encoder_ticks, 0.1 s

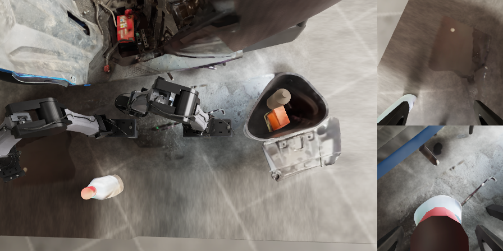R joints 75 100 46 -40 31 103, 138 1 324, 46 -20 -86, -44 -90 -3, 92. L joints 115 92 67 -38 1 -1, -164 560 442, -19 40 -90, 91 42 0, 84. Camera -122 -204 1362, 13 7 -99, 1 -100 -7
2902,3189,2572,1595,2398,3220,92,3354,3094,2807,1621,2056,2040,84

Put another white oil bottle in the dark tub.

2902,3189,2572,1595,2398,3220,88,3354,3094,2807,1621,2056,2040,85
